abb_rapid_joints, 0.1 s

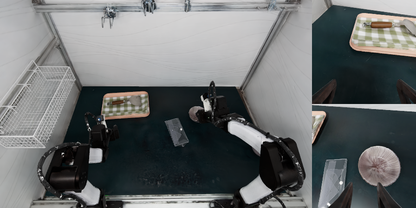R joints 13 92 60 -13 -5 5, 425 -189 135, 67 25 -70, 22 -97 -12, 38. L joints 1 91 24 38 -5 -6, 383 328 64, 86 11 -49, 15 -99 5, 95. Camera -129 61 886, 64 -1 -77, -1 -100 0
T_ROB_R: MoveAbsJ [13.0,91.8,60.1,-12.8,-4.8,5.2], vmax, fine, tool0;
T_ROB_R: g_MoveTo 38.3;
T_ROB_L: MoveAbsJ [0.7,90.5,23.8,37.7,-5.4,-5.7], vmax, fine, tool0;
T_ROB_L: g_MoveTo 94.6;

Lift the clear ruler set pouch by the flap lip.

T_ROB_R: MoveAbsJ [21.1,110.0,87.5,-49.7,-1.6,10.6], vmax, fine, tool0;
T_ROB_R: g_MoveTo 23.2;
